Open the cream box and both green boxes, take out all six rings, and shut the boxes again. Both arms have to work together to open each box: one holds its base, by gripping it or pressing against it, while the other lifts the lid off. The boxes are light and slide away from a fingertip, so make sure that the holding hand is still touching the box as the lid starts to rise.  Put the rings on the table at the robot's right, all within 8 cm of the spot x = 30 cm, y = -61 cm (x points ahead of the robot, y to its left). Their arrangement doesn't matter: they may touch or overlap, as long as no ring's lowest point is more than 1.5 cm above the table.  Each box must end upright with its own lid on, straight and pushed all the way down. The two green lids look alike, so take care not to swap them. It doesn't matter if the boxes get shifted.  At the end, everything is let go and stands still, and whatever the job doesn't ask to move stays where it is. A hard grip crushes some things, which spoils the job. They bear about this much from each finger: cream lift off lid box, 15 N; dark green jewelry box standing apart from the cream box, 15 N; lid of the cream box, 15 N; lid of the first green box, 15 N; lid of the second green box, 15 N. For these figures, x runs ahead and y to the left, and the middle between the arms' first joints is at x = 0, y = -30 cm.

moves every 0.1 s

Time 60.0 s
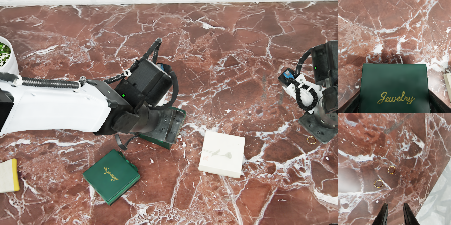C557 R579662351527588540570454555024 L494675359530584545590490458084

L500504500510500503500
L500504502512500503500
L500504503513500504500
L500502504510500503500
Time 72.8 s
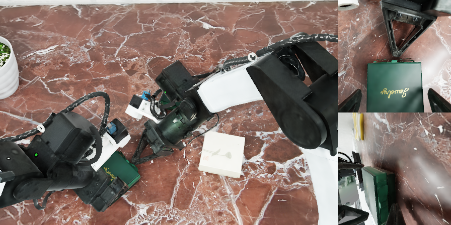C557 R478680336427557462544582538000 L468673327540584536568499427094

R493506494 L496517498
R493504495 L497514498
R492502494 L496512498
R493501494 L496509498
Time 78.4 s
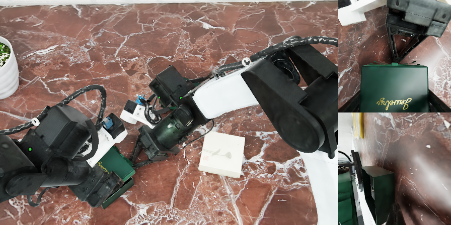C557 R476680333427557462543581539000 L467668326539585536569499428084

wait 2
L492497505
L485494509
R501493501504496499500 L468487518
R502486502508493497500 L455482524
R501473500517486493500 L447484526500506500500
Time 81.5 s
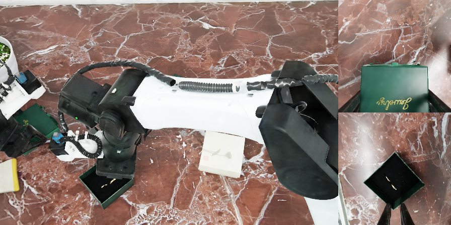C557 R470667325478598500502500600016 L426666350540584536569498427084

hold
hold
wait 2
R497501498500494500509
R495502497500487500509
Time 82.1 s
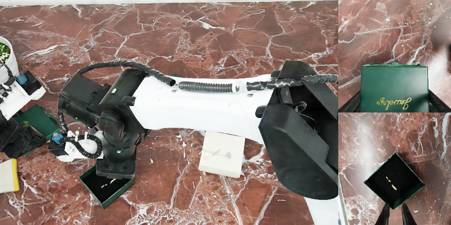C557 R470667325479598500500500600022 L426666350540584536569498427084

R491505495500475499505
R488506492500466499500
R487508489499461499500
R489508486498458498500
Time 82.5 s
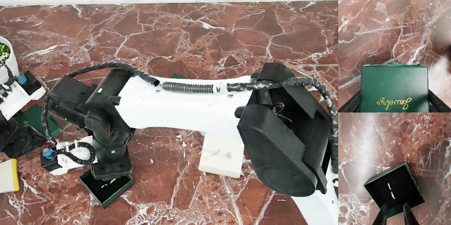C557 R466669325481598496471498596024 L426666350540584536569498427084

R493506487498465498500
R496504489498472498500
R501505491497482499500
R502507493497490499500
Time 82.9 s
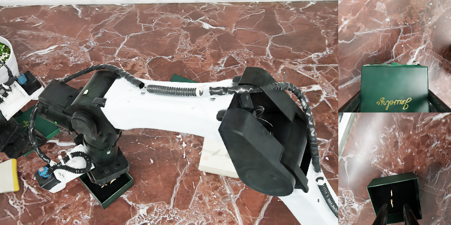C557 R463671323484598492447499585024 L426666350540584536569498427084

R503516494497495500500
R503525494497497499500
R503527494497498499500
R502524495497499500500
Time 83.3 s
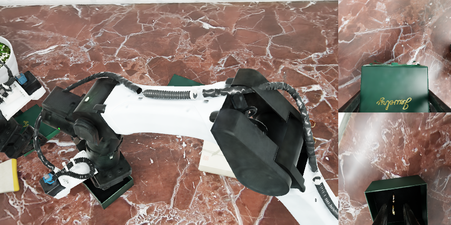C557 R464676323485598491445500583024 L426666350540584536569498427084

R500515496497499501500
R499508496497499501500
R499505496
R501505496
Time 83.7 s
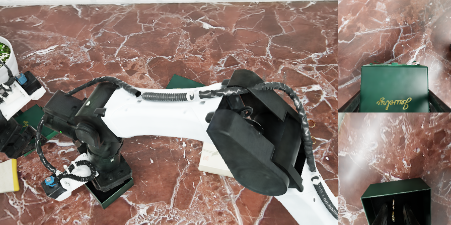C557 R464678323485598491445499583024 L426666350540584536569498427084

R501505496
R501504496
R501504496
R502504497
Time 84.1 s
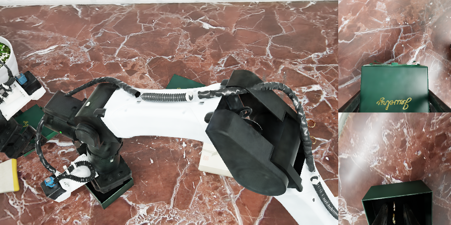C557 R464678322484598489444500583024 L426666350540584536569498427084

R502504498
R502503499
R502502500
R502502500
R502502500
R502502500
R502502499
R502501499
R502501499
R502501500
R502501500
R502501500
R502501500500500499495
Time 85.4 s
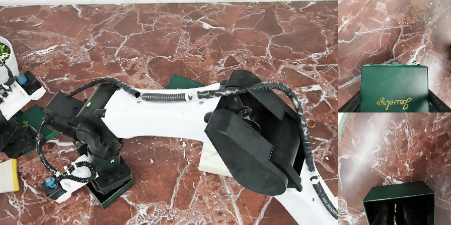C557 R464679322484598488444501583023 L426666350540584536569498427084

R502501500500500499495
R502501500500500499495
R502501499500500499495
R502501499500500499495
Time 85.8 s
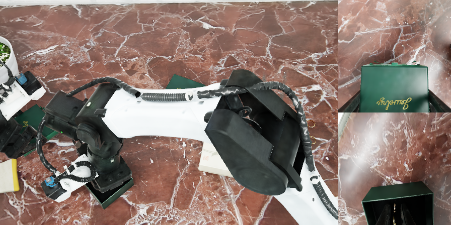C557 R463679322483598488444501583016 L426666350540584536569498427084

R503501500501500499495
R503501500501500499495
R503501500501500499495
R503501500501500498495
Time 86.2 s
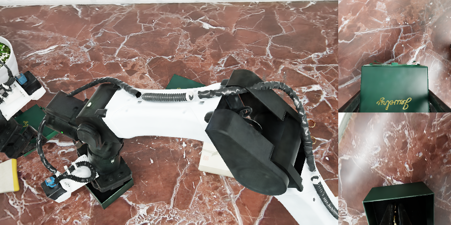C557 R463678321483598487444501583009 L426666350540584536569498427084

R503501500501500498495
R503501501501500498495
R503501501
R502500501
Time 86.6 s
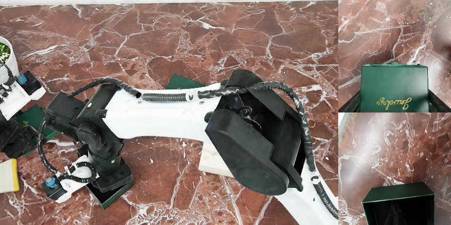C557 R464679321483598487444501583001 L426666350540584536569498427084

R502500501
hold
R502499501
R502499501
R502499501
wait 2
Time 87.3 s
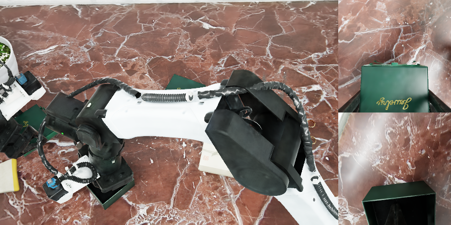C557 R465679321485598488444502583001 L426666350540584536569498427084

R498499501
R497494500
R497489500
R497476500
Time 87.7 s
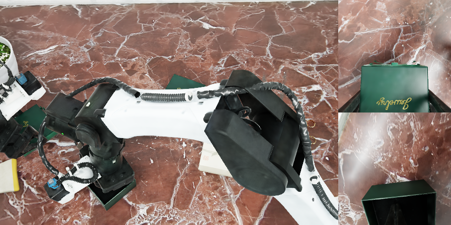C557 R466679321488599488444504583001 L426666350540584536569498427084

R494464501500500503500
R491461502501500505500
R490463502501500506500
R492473501501500506500
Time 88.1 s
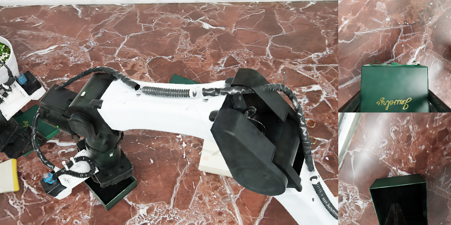C557 R466673321491599487444506583001 L426666350540584536569498427084

R492477501501500506500
R490479501501500507500
R488479502502500508500
R487479503502500509500
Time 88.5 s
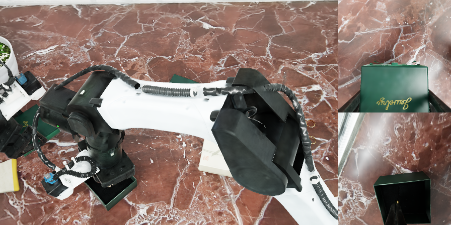C557 R468672321493599486444507583001 L426666350540584536569498427084

R486480503502500509500
R486480503502500509500
R487481503502500509500
R490485501501500507500
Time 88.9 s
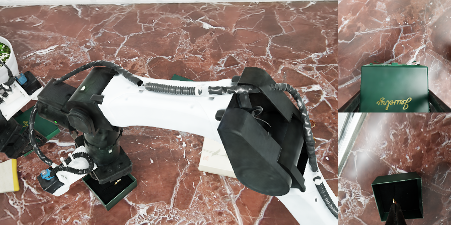C557 R465669322488599489444503583001 L426666350540584536569498427084

R494492500500500504500
R497499499
R500503498
R500504498
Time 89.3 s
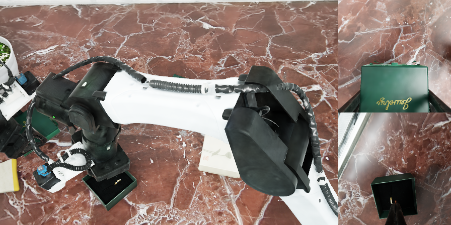C557 R464666322484598489444500583001 L426666350540584536569498427084

R501504499
R501504499
R501504499
R501504500
R501504499
R501504499
R501504500
R511493504501502500500
R520482508502504500500
R543479517505509500500
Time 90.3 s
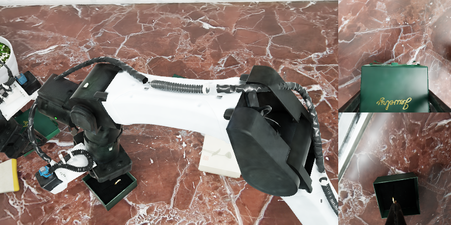C557 R466666322485598488444502583001 L426666350540584536569498427084

R562474527509513501500
R575478536512517502500
R574484542514518503500
R572492542515518502500
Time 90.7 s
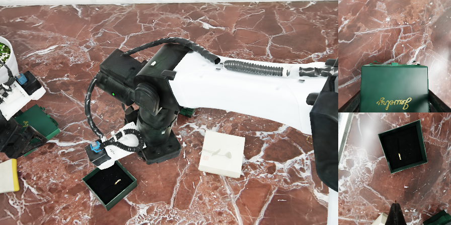C557 R490660330483598497459495591001 L426666350540584536569498427084

R571497541515517501500
R572498540516516501500
R573498540516515501500
R573502540516514501500
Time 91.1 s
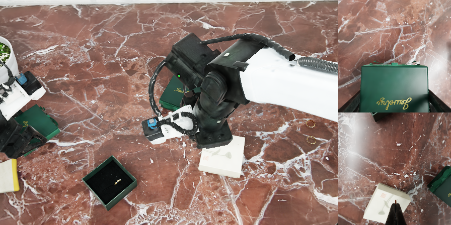C557 R513660340483598511478485596001 L426666350540584536569498427084

R573508539516514500500
R573514538516513500500
R572517538516513499500
R571517539516513499500
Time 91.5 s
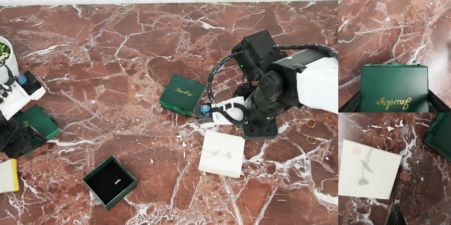C557 R538666350485596523496476597001 L426666350540584536569498427084

R571517540517512499500
R571515539517512499500
R569512538517511499500
R555516533516508500500
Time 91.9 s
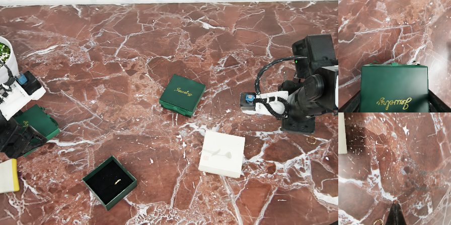C557 R562671360491592538514464592001 L426666350540584536569498427084

R542524528513506500500
R523527516509503500500
R509522511507501500500
R503510508507500500500
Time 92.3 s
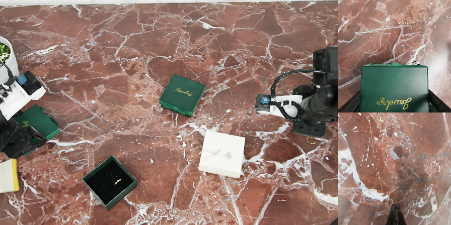C557 R569679364493590543518459589001 L426666350540584536569498427084

R502504507506500499500
R503502504504500499524
R503503500502500499524
R503505498501500499516
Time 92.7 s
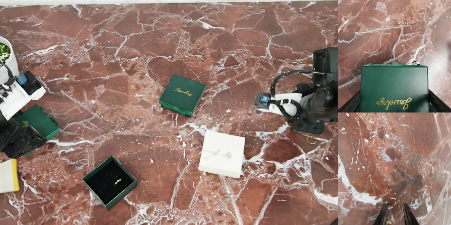C557 R569679366493588547518455587024 L426666350540584536569498427084

R503505497
R502504497
R502502499
R500491499499499500500
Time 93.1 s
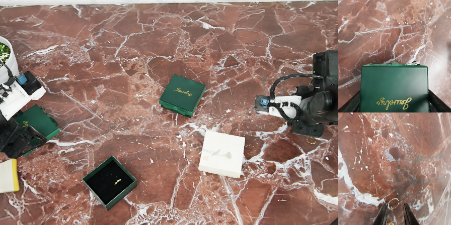C557 R569680366493588547517455587024 L426666350540584536569498427084

R499480499498498500500
R478469490495493499500
R457457485494488499500
R437459476491483499500
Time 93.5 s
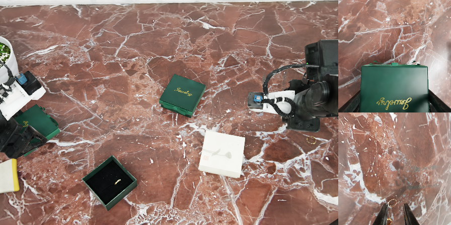C557 R561672364488589544508457590024 L426666350540584536569498427084

R431470466487484498500
R434481460484486496500
R437483458484488495500
R438483461485488495500
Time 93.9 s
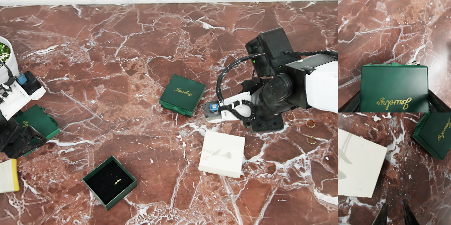C557 R535665354480593530485467593024 L426666350540584536569498427084

R438485463485489495500
R438493462485489494500
R438498462485488494500
R437502463486488494500
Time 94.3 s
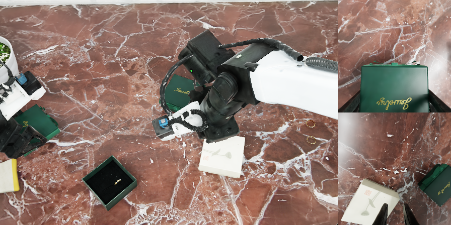C557 R510663344479597514466479592024 L426666350540584536569498427084

R436503464486487495500
R434503464486487496500
R433502463486486496500
R442501466487488496500
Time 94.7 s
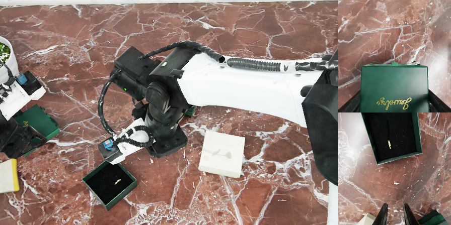C557 R486666335481598500449490585024 L426666350540584536569498427084

R451501468487489496500
R470500474489493496500
R483499480491496496500
R496497485493498496500
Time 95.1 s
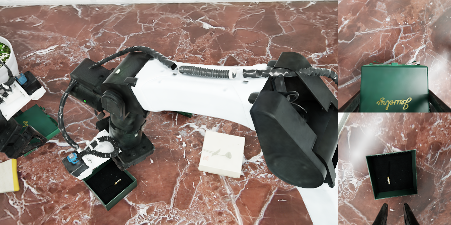C557 R473667329482598491441496581024 L426666350540584536569498427084

R502496489495499496500
R503496491496500497500
R503497492497500497500
R502497493497500497500
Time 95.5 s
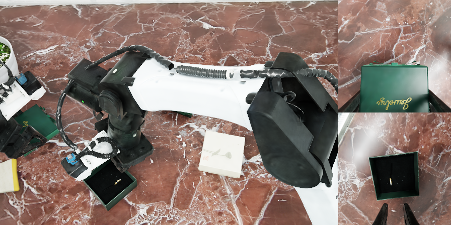C557 R473667328483598490441498580024 L426666350540584536569498427084

R502497493497500497500
R502497494497500498500
R503499496
R502500498
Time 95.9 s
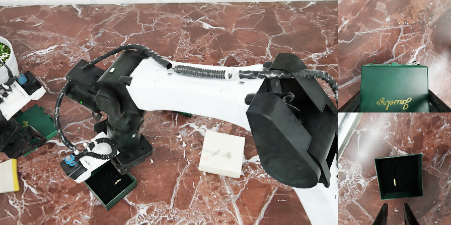C557 R474666327485598487440501580024 L426666350540584536569498427084

hold
hold
hold
R496504498501495501500
R492509494501490501500
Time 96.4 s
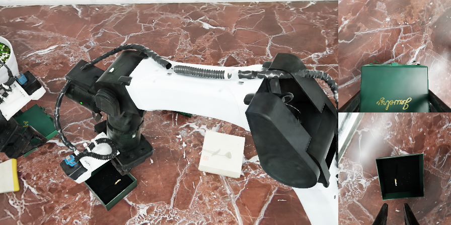C557 R474667326486598486440502580024 L426666350540584536569498427084

R490512493501487501500
R489513492501486501500
R491511496501489502500
R493510500502493502500
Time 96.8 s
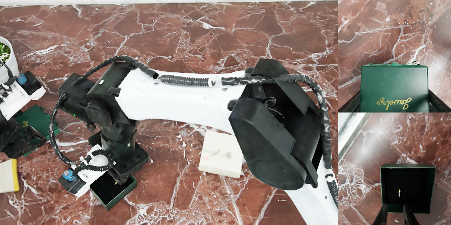C557 R472671323489598484432504573024 L426666350540584536569498427084

R495516502502496503500
R496523503502497503500
R498525501501497502500
R500524500
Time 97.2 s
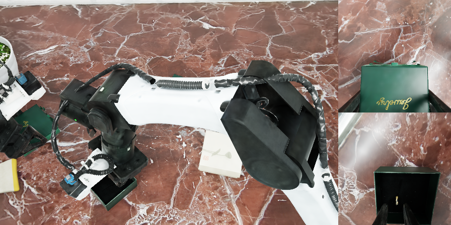C557 R471676324488598485431502572024 L426666350540584536569498427084

R499516501
R500509501
R500506501
R501505500
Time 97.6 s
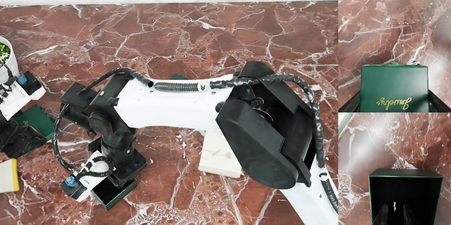C557 R470678324487598485431502572024 L426666350540584536569498427084

R502505500
R503506499
R503505499
R502503500
